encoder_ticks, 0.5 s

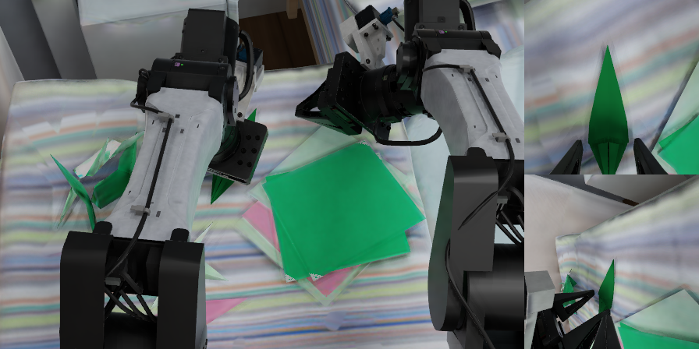R joints -14 138 111 -44 -48 15, 537 -146 69, 39 67 -63, -18 -62 -76, 0. L joints -18 144 123 -53 5 15, 519 -48 22, 24 -17 -96, -56 -83 1, 49. Camera 63 13 810, 47 -11 -87, -22 -98 0
1889,3617,3309,1545,1506,2219,0,1838,3685,3447,1446,2107,2214,49

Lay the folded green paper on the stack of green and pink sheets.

1889,3617,3309,1545,1506,2219,0,1838,3690,3429,1466,2105,2208,50
